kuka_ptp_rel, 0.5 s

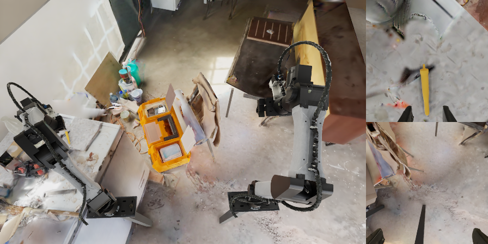R joints -13 78 98 -85 -5 -11, 275 -357 310, 44 -1 -90, -1 -100 1, 93. L joints 41 125 102 -54 4 15, 372 611 74, 23 10 -97, 42 -91 1, 33. Camera -141 -21 926, 53 0 -85, -4 -100 -3

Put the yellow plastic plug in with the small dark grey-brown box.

L: PTP_REL {A1 -0.07, A2 2.52, A3 -6.92, A4 10.13, A5 -0.21, A6 -1.82}
L: GRIP(34.0)
